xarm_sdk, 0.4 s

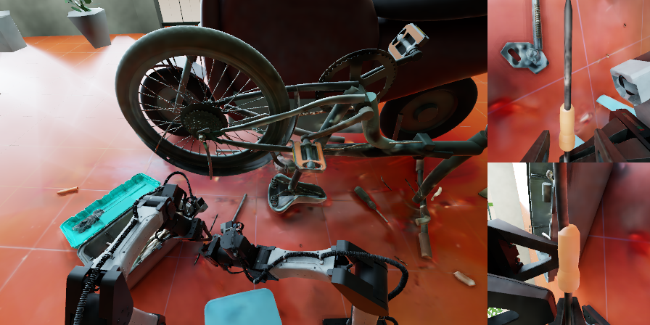R 221 174 151, 33 83 -44, -14 -42 -90, 6. L 262 167 163, -2 -59 -80, -29 -76 57, 40. Camera -79 33 887, 69 -1 -72, -4 -100 -2
right.set_servo_cartesian([220.9, 173.8, 151.1, -116.2, -1.4, -21.2])
right.set_gripper_position(52)
left.set_servo_cartesian([261.6, 167.3, 163.3, 144.4, -9.0, -14.5])
left.set_gripper_position(365)

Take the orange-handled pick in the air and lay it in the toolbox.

right.set_gripper_position(0)
left.set_servo_cartesian([266.8, 161.2, 148.3, 145.4, -9.5, -14.7])
left.set_gripper_position(370)
